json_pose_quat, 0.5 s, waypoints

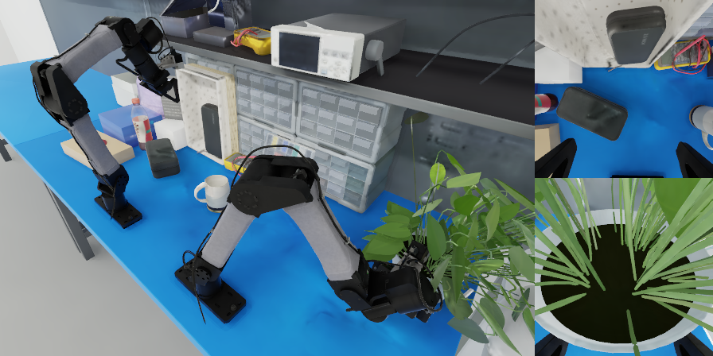R 296 -601 74, 91 -15 -40, -14 -99 5, 92. L 281 267 310, 46 -2 -89, -4 -100 1, 92. Camera -250 -639 663, 62 54 -57, 66 -75 0
{"right": {"position": [0.296, -0.601, 0.074], "rotation": [0.060, 0.834, -0.044, 0.546], "gripper": 0.092}, "left": {"position": [0.281, 0.267, 0.310], "rotation": [0.007, 0.971, -0.018, 0.236], "gripper": 0.092}}

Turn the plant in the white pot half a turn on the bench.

{"right": {"position": [0.348, -0.587, 0.076], "rotation": [-0.036, 0.830, 0.076, 0.552]}, "left": {"position": [0.281, 0.267, 0.311]}}
